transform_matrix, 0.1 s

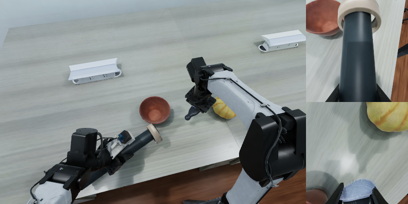R 383 -276 107, 9 -16 -98, -85 -53 1, 40. L 264 49 110, 25 -67 -70, -93 -37 1, 45. Camera 101 -12 701, 50 -12 -86, -23 -97 0
right matrix: 0.522 -0.848 0.091 0.383 -0.833 -0.530 -0.160 -0.276 0.184 0.008 -0.983 0.107; gripper: 0.040
left matrix: 0.265 -0.930 0.255 0.264 -0.646 -0.367 -0.669 0.049 0.716 0.013 -0.698 0.110; gripper: 0.045

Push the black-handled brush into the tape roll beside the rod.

right matrix: 0.449 -0.886 0.113 0.358 -0.865 -0.463 -0.192 -0.262 0.223 -0.012 -0.975 0.122; gripper: 0.000
left matrix: 0.265 -0.930 0.255 0.265 -0.646 -0.368 -0.668 0.049 0.715 0.012 -0.699 0.110; gripper: 0.000
